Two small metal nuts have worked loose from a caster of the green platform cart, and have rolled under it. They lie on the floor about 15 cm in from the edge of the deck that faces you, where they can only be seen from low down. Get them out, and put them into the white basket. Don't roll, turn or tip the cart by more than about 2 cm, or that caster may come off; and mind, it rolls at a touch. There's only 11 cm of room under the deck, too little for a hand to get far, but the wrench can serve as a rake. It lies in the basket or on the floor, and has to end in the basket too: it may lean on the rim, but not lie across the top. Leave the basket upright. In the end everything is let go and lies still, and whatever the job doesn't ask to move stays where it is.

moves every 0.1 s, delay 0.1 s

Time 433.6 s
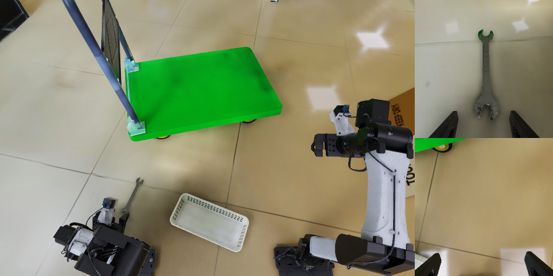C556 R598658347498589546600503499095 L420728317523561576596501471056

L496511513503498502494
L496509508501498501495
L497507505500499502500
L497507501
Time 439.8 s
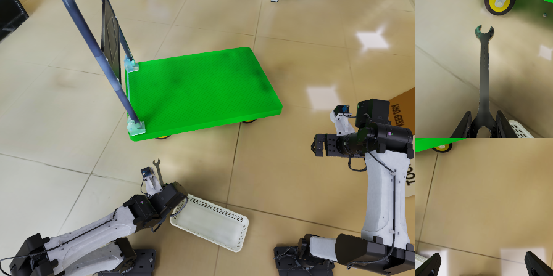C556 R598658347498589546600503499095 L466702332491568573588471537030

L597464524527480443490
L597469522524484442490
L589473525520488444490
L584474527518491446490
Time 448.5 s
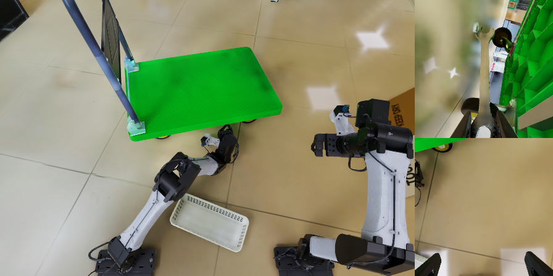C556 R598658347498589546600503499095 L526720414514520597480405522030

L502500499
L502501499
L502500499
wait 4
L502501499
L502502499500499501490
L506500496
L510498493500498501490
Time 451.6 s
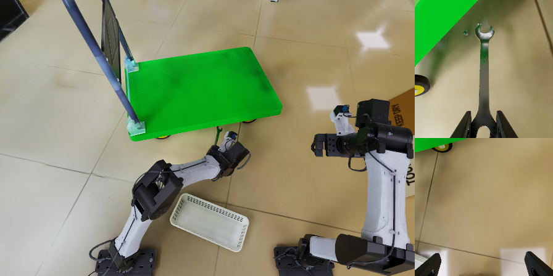C556 R598658347498589546600503499095 L509713380476557578573564476030

L491484530512511560490
L496481531512509553490
L498480530512507544490
L496483528511505538490
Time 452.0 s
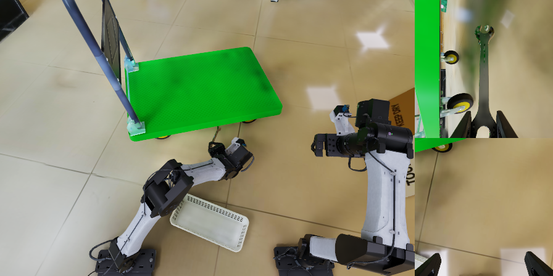C556 R598658347498589546600503499095 L507712386464536586525593471030

L491489524509504533490
L489494521507503530490
L486499519506500525490
L484500517505498520490
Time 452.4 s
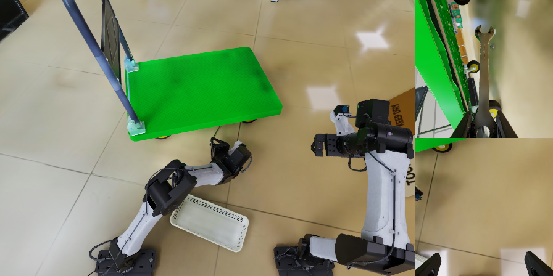C556 R598658347498589546600503499095 L507711390464523591491596472030

L484502513504497514490
L485504510503496510490
L488503509504496505490
L490503508504495502490
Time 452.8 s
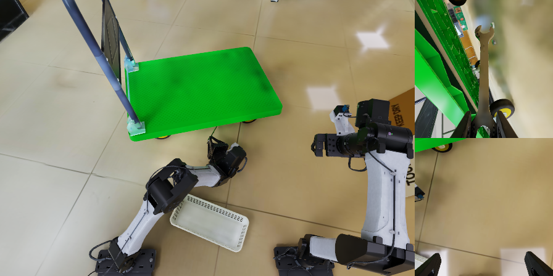C556 R598658347498589546600503499095 L505711391463518591477593472030

L491504507504495500490
L491504507504495499490
L491504507504495499490
L491504507504495499490
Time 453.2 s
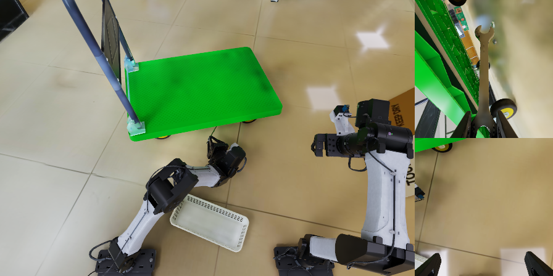C556 R598658347498589546600503499095 L504711391463517591476593473030

L492503506503495499490
L495499505503497498490
L500495503503498497490
L503493502503500497490
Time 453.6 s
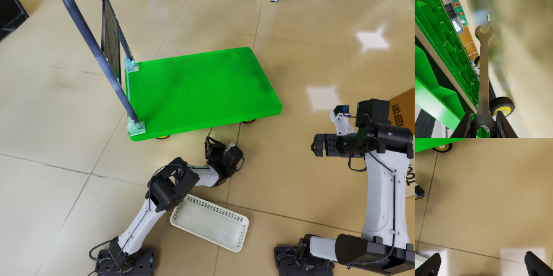C556 R598658347498589546600503499095 L501713393459515590477593473030

L504495501
L503497501
L502499500
L502500500
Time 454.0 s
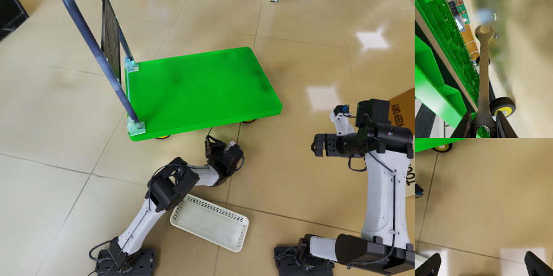C556 R598658347498589546600503499095 L502712393459514590479594475030

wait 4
L501500504500501499490
L500500508500503498490
L495503515500503499490
L487508521
L481514526498501501490
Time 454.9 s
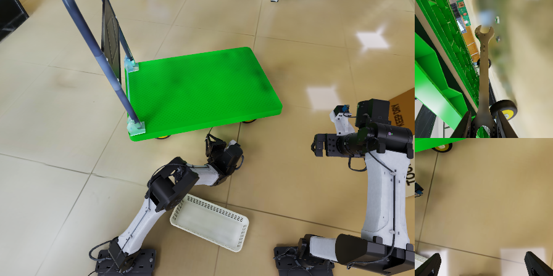C556 R598658347498589546600503499095 L501712396461514591479595476030

L479518527496500502490
L488517527497500502490
L497514526
L505510523
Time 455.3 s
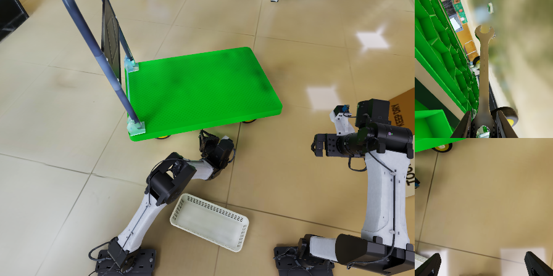C556 R598658347498589546600503499095 L495716404458515589478594473030

L507509519
L505506515
L502505511499501500490
L499506507
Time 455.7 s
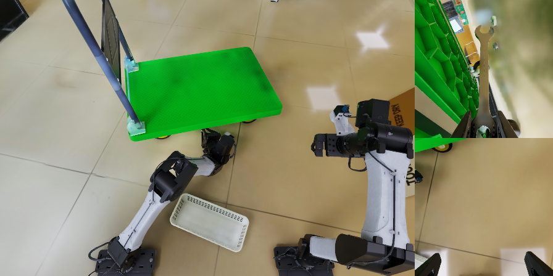C556 R598658347498589546600503499095 L498717409459515590479595475030

L498507504
L497507502497500501490
L498507501497500501490
L498506502
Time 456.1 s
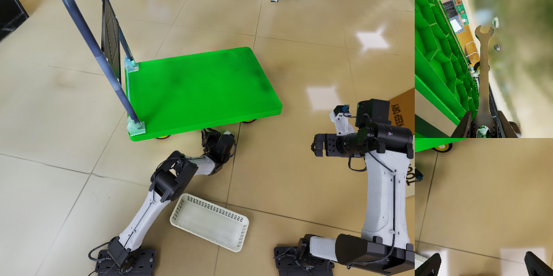C556 R598658347498589546600503499095 L498717410459515590479594474030

L498505501
L498505501
L499503500
L499503500
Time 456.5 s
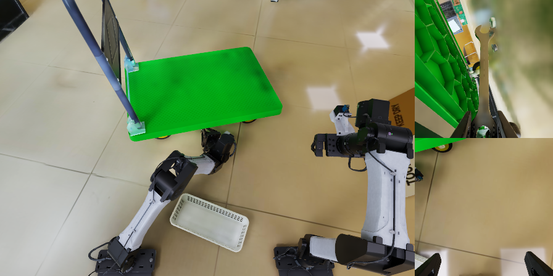C556 R598658347498589546600503499095 L497718410459516590479594474030

L500503500
L500503499
L500503499
L500503499
L500502499
L500503499
L500502499
L500502499
L500503499
L502499500501502500490
L504495501503504499490
L507492502504507498490
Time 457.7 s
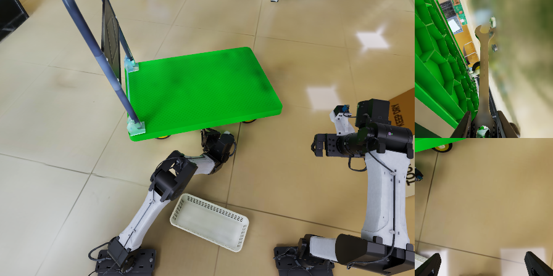C556 R598658347498589546600503499095 L497718411459516590479594474030

L508490502505509497490
L508490501504512498490
L508489501503514498490
L508488500502517499490
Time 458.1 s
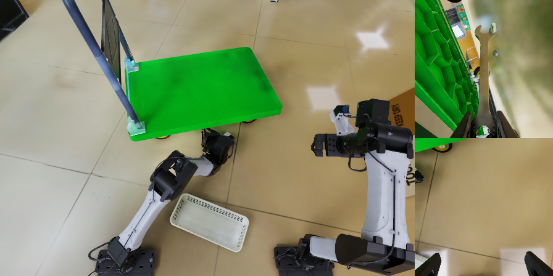C556 R598658347498589546600503499095 L498719411466514593480595478030

L510486500501519501490
L512486499501521502490
L514486499501521503490
L514487498501521503490
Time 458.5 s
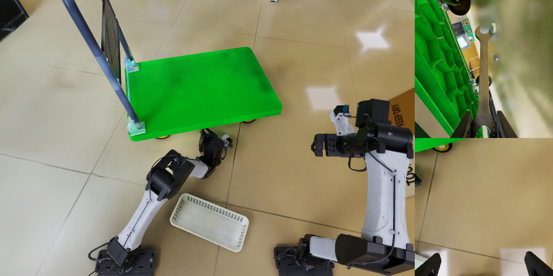C556 R598658347498589546600503499095 L498719411480514597477596481030

L514487497501521503490
L514488496500521503490
L515488495500521503490
L516488493501521503490
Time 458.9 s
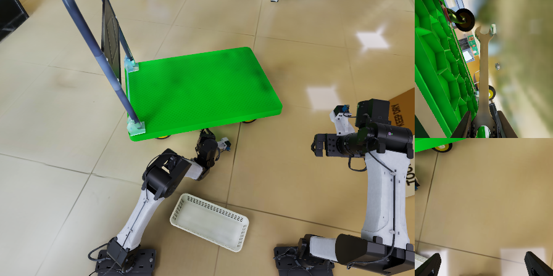C556 R598658347498589546600503499095 L499719411495514599474595485030

L516489492501521502490
L516490491501521502490
L516490490501521502490
L515490490501521503490
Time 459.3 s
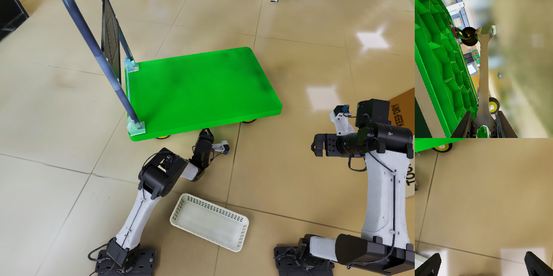C556 R598658347498589546600503499095 L501719410511514598472595489030

L515490489501521503490
L514491488501521503490
L514492487500521503490
L513493487500519503490
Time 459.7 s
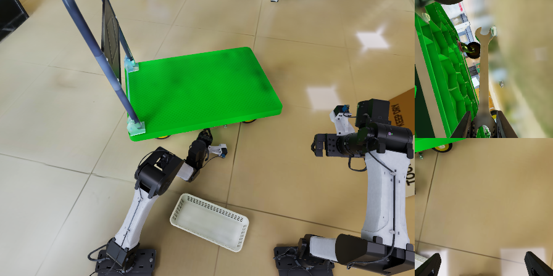C556 R598658347498589546600503499095 L502719409527515595470595494030

L511495488500518503490
L509496489500514503490
L507496490500511503490
L506496491499507503490
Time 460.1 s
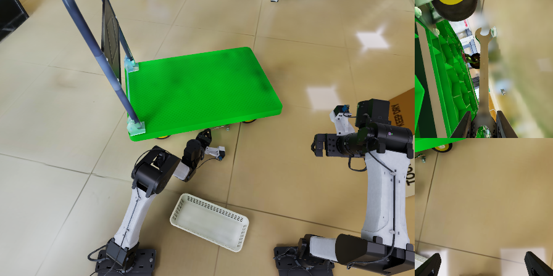C556 R598658347498589546600503499095 L503719408537515592470595497030

L506496491499506503490
L505496492499505503490
L504496492499504503490
L503496493499503503490
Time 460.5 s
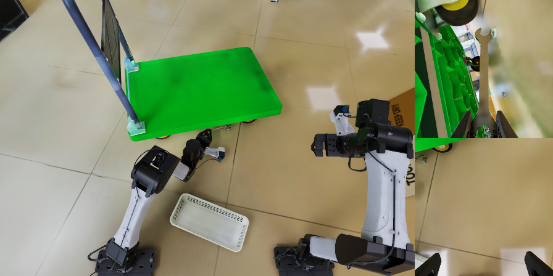C556 R598658347498589546600503499095 L504719407540515591470595498030

L503497495500503503490
L502498497
L501499499
hold
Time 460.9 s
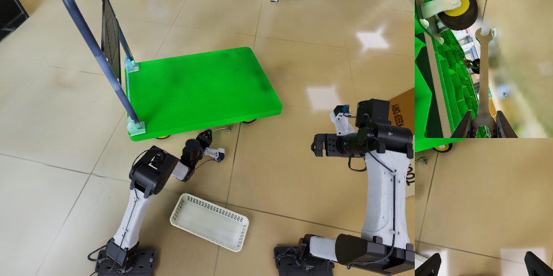C556 R598658347498589546600503499095 L505718406542516589467594498030

hold
hold
L501499499500502499490
L502498498500504499490
L503498496500508498490
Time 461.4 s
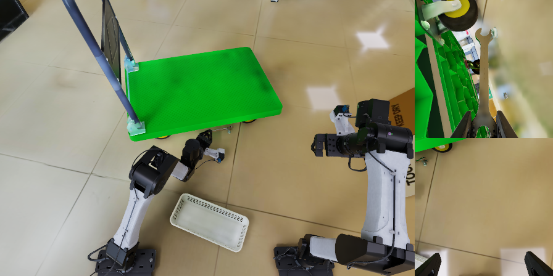C556 R598658347498589546600503499095 L505718405543516589467594499030

L502498495500510498490
L501500494500513499490
L500500493500515499490
L501500491500516499490
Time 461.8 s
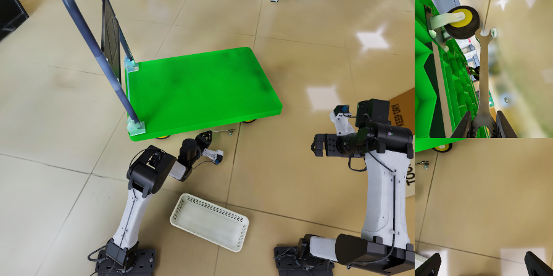C556 R598658347498589546600503499095 L505719404553517583468595501030

L501500489500517500490
L502498488501517499490
L502497487502517499490
L502495484503516499490
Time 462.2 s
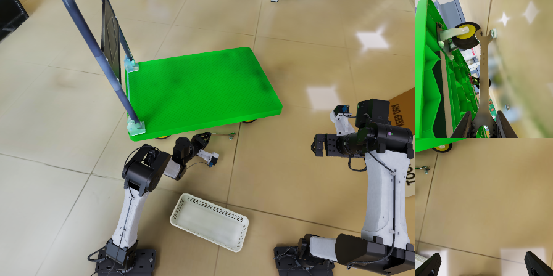C556 R598658347498589546600503499095 L504719401565517574469595505030

L501492481505515498490
L501491476505511498490
L501490473505508498490
L501490470504504498490
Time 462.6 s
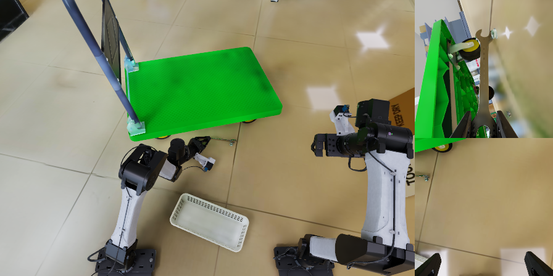C556 R598658347498589546600503499095 L504719394573516566470595510030

L501491470504502498490
L502493472503501498490
L504495473502500498490
L503497481501500499490
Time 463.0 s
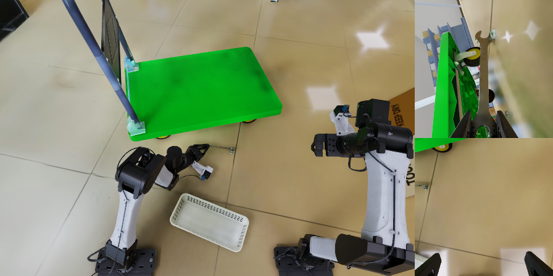C556 R598658347498589546600503499095 L503719384575517564470595510030

L502500487500499500490
L501500495
hold
hold
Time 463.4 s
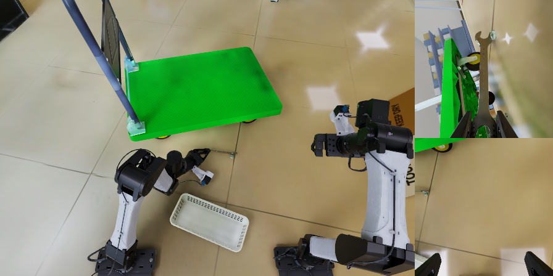C556 R598658347498589546600503499095 L504719380575517563470595510030

hold
hold
hold
hold
hold
